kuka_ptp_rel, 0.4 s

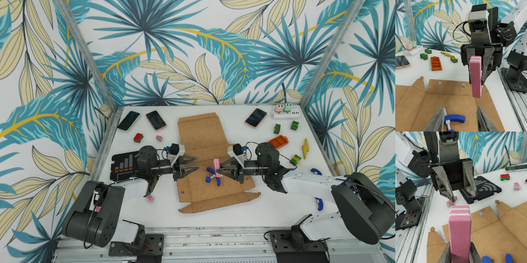R joints 31 79 29 33 -52 -3, 229 -17 177, 10 98 -18, 97 -14 -21, 17. L joints -15 80 23 50 67 1, 248 79 188, 14 -99 -6, -98 -15 13, 36. Camera -128 65 859, 62 0 -78, -2 -100 -2

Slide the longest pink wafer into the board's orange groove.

R: PTP_REL {A1 0.18, A2 1.14, A3 0.43, A4 2.03, A5 -0.33, A6 0.28}
R: GRIP(0.9)
L: PTP_REL {A1 -0.82, A2 1.34, A3 -0.05, A4 3.19, A5 0.13, A6 -1.43}
L: GRIP(35.5)
